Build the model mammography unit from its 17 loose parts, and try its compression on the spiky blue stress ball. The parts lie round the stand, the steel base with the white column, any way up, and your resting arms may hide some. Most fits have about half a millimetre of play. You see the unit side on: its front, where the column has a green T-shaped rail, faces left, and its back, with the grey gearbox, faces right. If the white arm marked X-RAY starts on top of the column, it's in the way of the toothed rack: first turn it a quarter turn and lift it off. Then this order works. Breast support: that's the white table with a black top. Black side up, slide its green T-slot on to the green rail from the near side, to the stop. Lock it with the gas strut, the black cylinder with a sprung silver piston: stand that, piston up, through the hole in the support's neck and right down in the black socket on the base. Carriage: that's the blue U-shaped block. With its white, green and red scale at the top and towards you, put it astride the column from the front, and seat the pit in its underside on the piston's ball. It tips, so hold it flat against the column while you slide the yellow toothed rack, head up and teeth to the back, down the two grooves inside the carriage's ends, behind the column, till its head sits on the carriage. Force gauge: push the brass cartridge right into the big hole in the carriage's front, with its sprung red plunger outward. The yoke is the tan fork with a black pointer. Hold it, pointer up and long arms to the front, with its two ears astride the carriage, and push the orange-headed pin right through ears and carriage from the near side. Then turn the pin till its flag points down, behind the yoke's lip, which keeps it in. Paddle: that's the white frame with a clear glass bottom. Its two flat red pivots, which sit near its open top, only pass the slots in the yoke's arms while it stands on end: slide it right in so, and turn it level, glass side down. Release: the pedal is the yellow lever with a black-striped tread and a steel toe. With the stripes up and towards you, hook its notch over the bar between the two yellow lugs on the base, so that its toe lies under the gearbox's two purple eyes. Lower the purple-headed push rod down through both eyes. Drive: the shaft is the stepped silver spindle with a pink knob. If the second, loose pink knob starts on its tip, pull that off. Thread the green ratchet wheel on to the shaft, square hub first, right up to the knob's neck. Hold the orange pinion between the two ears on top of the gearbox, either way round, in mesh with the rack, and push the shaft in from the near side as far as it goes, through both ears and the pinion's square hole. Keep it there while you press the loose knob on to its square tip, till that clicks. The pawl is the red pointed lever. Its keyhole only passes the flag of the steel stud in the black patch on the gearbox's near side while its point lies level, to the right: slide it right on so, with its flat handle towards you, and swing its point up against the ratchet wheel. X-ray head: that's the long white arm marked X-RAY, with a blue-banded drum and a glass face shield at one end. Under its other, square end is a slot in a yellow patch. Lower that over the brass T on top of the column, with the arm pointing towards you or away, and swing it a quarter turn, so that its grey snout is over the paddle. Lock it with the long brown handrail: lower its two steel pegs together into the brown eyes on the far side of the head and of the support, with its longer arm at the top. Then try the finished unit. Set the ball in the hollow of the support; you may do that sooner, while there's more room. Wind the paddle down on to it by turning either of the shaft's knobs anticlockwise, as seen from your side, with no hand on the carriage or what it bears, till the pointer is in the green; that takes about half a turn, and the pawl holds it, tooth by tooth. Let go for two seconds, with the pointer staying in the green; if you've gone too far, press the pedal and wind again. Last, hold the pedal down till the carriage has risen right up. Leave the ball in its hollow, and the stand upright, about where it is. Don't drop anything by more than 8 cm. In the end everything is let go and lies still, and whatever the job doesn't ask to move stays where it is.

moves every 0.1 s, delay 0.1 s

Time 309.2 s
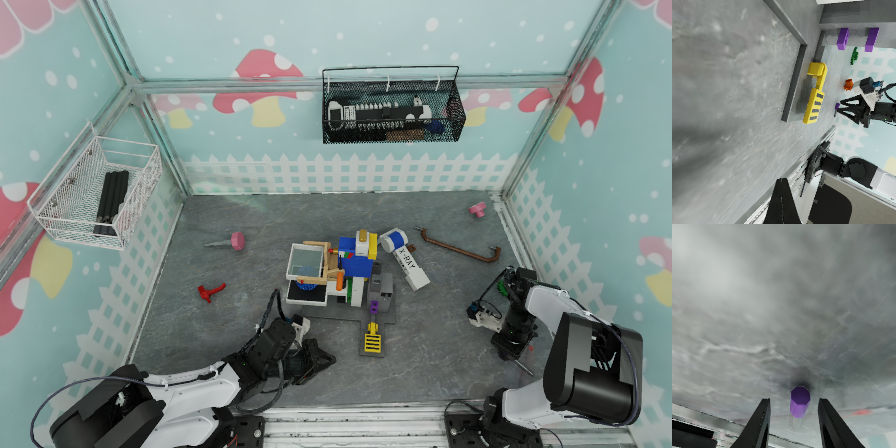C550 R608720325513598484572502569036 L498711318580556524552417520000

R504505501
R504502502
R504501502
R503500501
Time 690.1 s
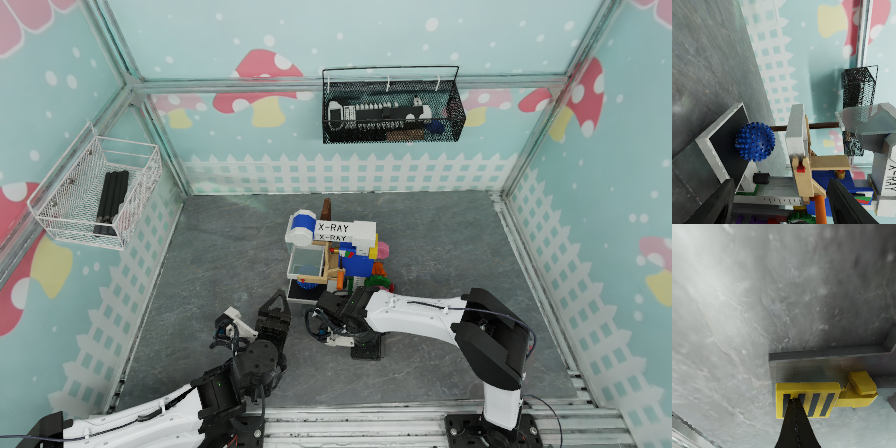C550 R520716328518598509510489599000 L466677340509516598519403514071

R501488498
R501489498
R500490499
R500490499
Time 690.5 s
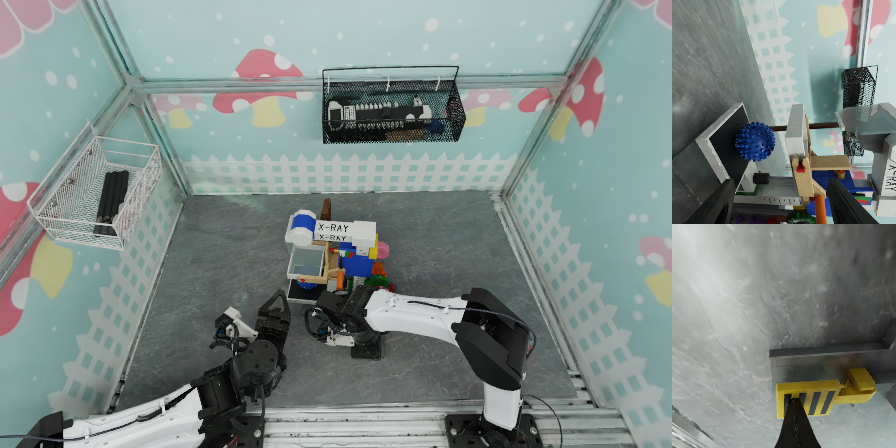C550 R521715327518598509510489599000 L466677340509516598519403514071

R500490499
R500490499
R499491499
R499494500
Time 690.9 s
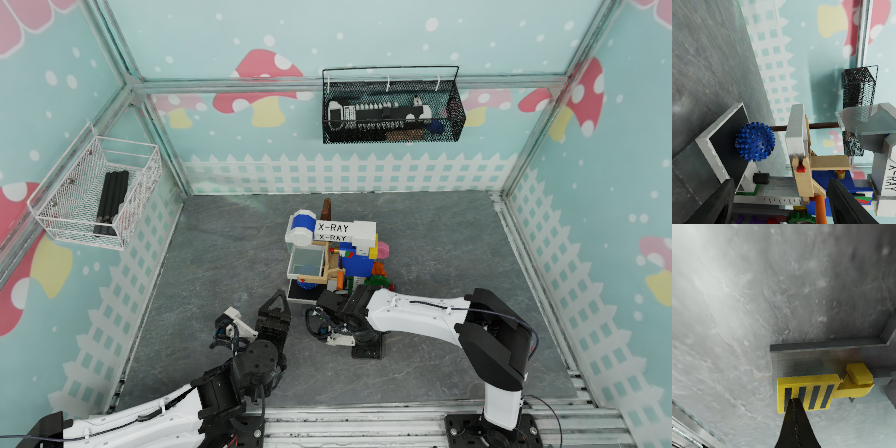C550 R521714327518598509510489599000 L466677340509516598519403514071

R499498500
hold
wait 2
R503498498501500508500
R506496496501501516500
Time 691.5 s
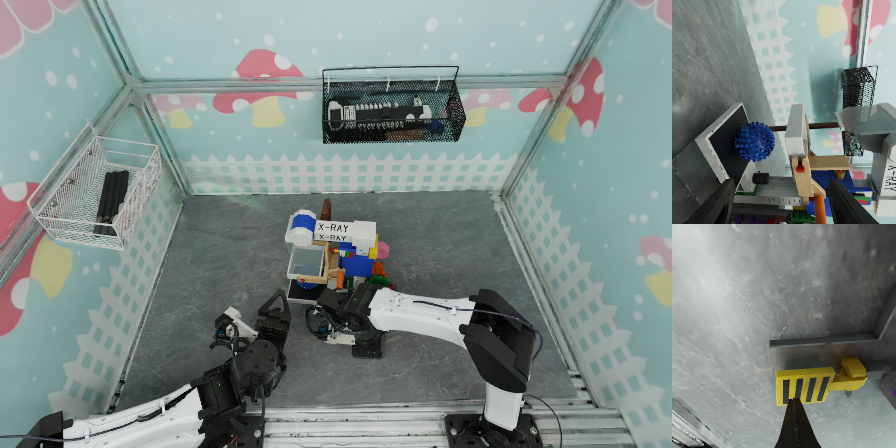C550 R521712327517598510510488599000 L466677340509516598519403514071

R510494494501501522500
R508493497502501526500
R505496499502501527500
R504498498502500527500
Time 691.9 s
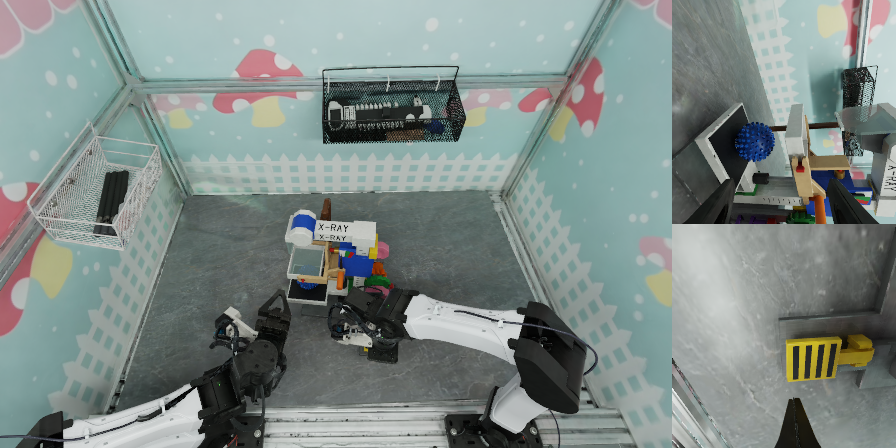C550 R526709324498599511515490598000 L466677340509516598519403514071

R508497502502500527500
R512495505502500527500
R519493510503500527500
R524491511503498526500
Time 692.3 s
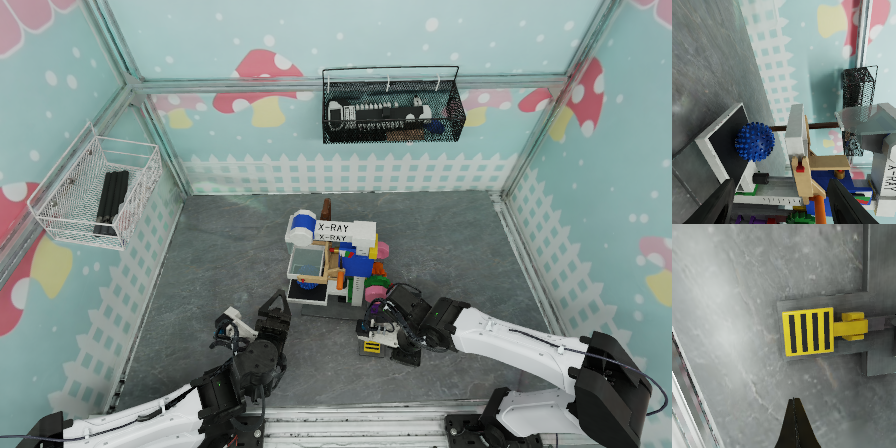C550 R534707324474596513522493597000 L466677340509516598519403514071

R515494508503496520500
R515494508503495520540
R518494507503494521540
R518496506502495517540
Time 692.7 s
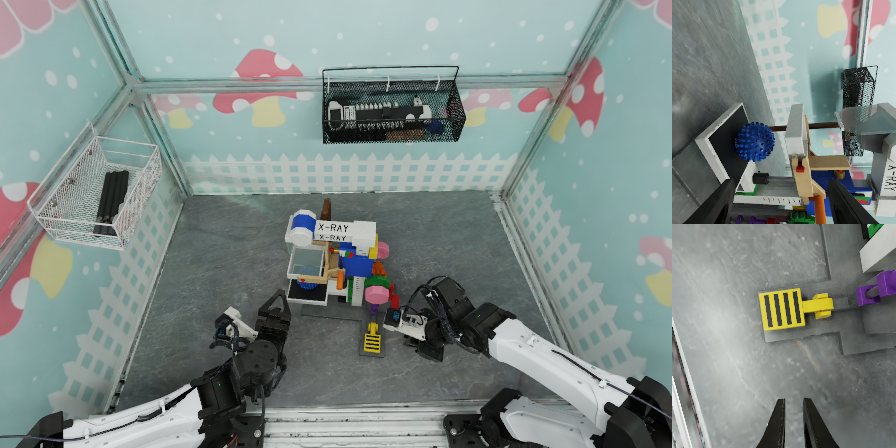C550 R543704327455588517528496596027 L466677340509516598519403514071

R514485514503494517540
R510478520502492517533
R510467534502495515514
R503458542504494514500
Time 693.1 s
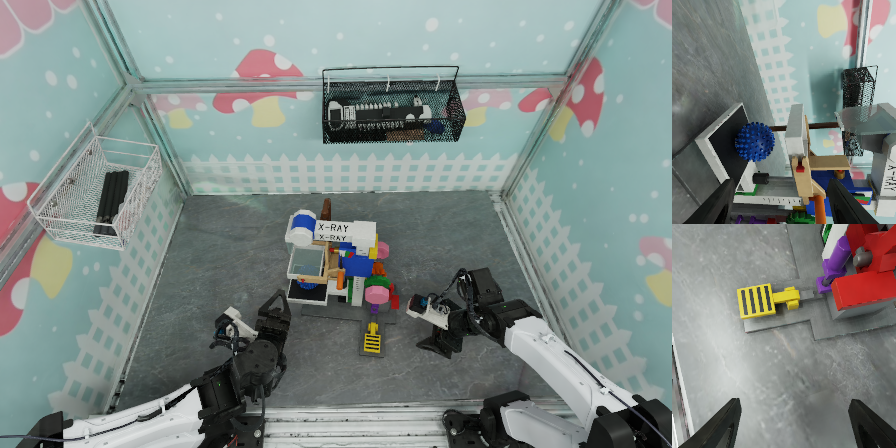C550 R551699334443580519532500595079 L466677340509516598519403514071

R498455543504493512500
R499458543502495511500
R500474526500497508500
R498489509499497506500
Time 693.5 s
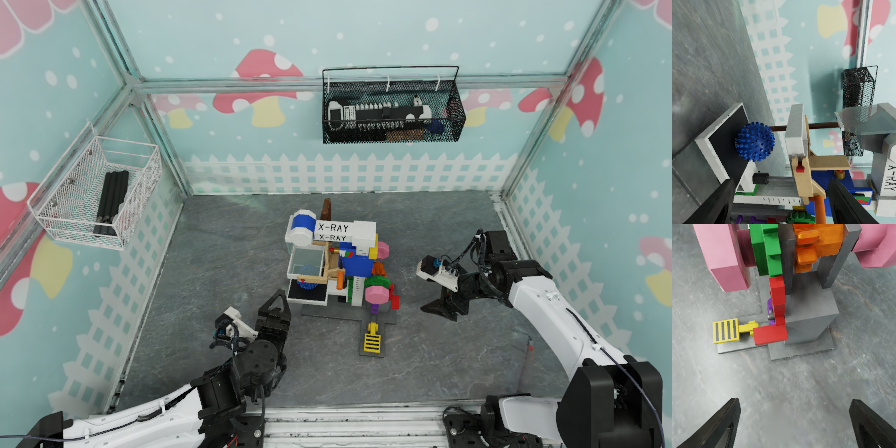C550 R553685350435573522530497595080 L466677340509516598519403514071

R497501497497497504500
R498503497497498503500
R498503500499498503500
R498502502499499503500
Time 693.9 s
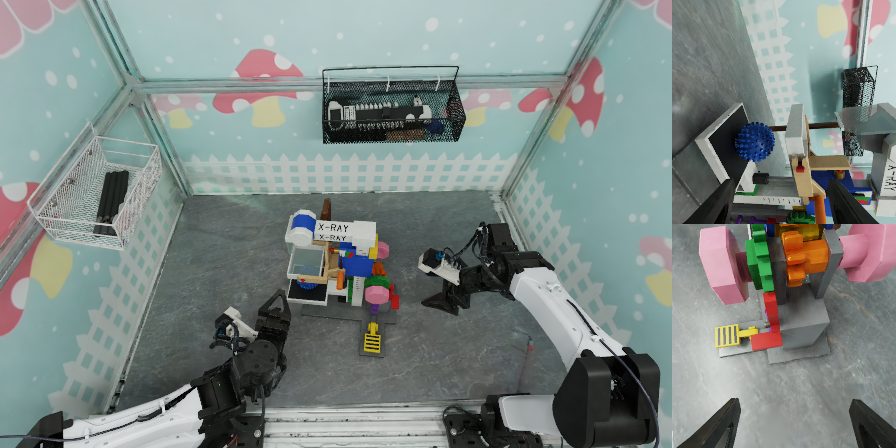C550 R552683351434572520528500596080 L466677340509516598519403514071

R499502502
R499502502
R500501502
hold
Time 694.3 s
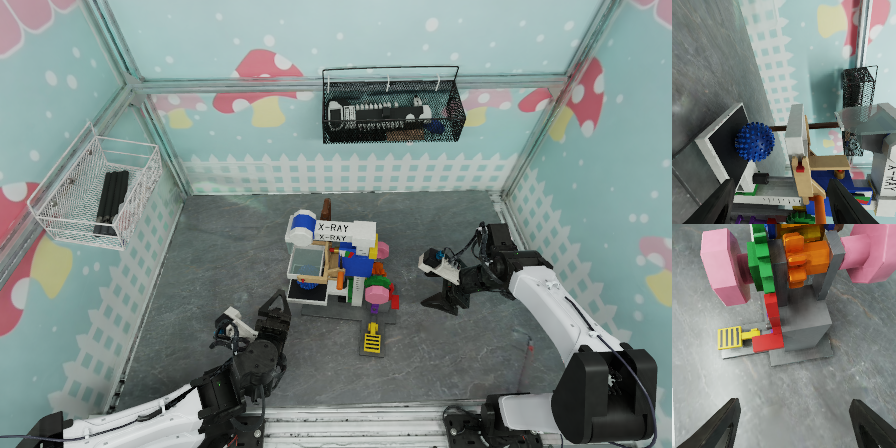C550 R552683351432571519528501596080 L466677340509516598519403514071

hold
hold
hold
hold
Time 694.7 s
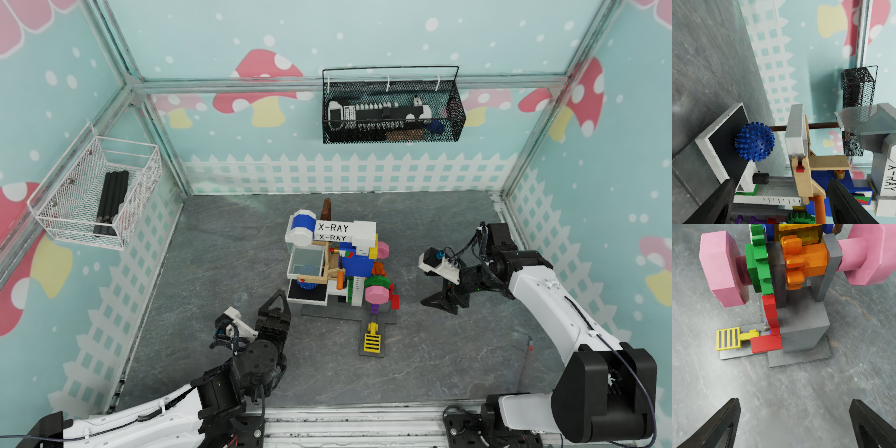C550 R552683351432570519528501596080 L466677340509516598519403514071

hold
hold
hold
hold
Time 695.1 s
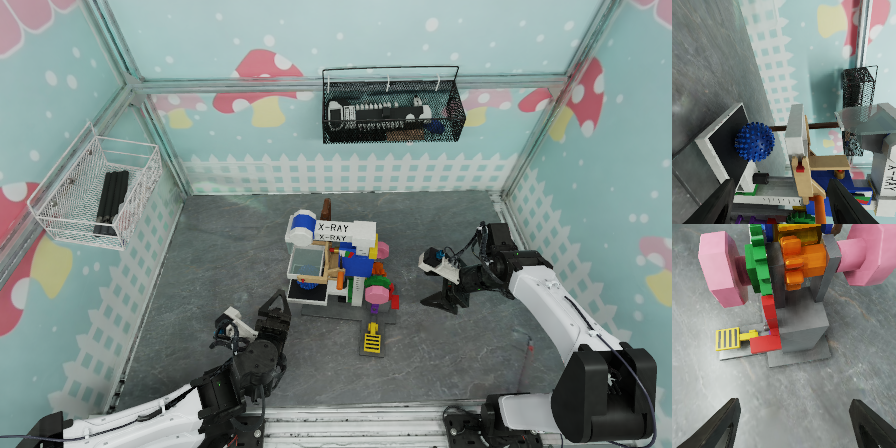C550 R552683351432570519528501596080 L466677340509516598519403514071

hold
hold
hold
hold
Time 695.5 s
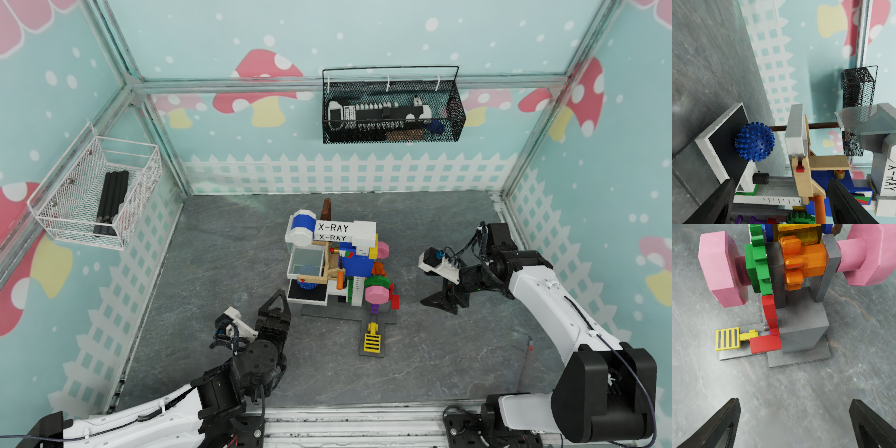C550 R552683351432570519528501596080 L466677340509516598519403514071

hold
hold
hold
hold
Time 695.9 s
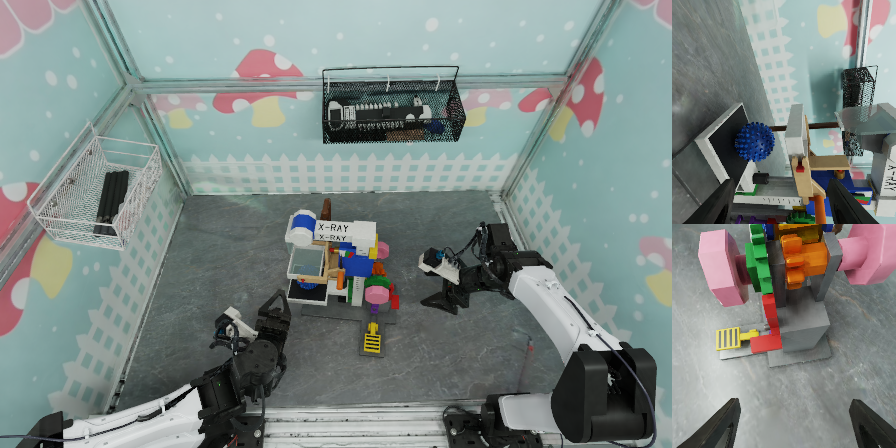C550 R552683351432570519528501596080 L466677340509516598519403514071

done
